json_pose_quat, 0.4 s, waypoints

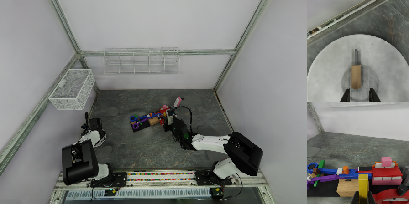R 334 -36 162, 87 39 -29, 39 -92 -6, 9. L 253 446 36, 28 44 -85, 86 -52 1, 25. Camera -114 58 871, 64 -2 -77, -2 -100 1
{"right": {"position": [0.334, -0.036, 0.162], "rotation": [0.145, -0.789, -0.143, -0.580], "gripper": 0.009}, "left": {"position": [0.253, 0.446, 0.036], "rotation": [0.129, -0.837, -0.475, -0.238], "gripper": 0.025}}

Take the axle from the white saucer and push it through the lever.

{"right": {"rotation": [0.145, -0.788, -0.142, -0.581], "gripper": 0.000}, "left": {"position": [0.255, 0.455, 0.022], "rotation": [0.134, -0.840, -0.470, -0.236], "gripper": 0.026}}
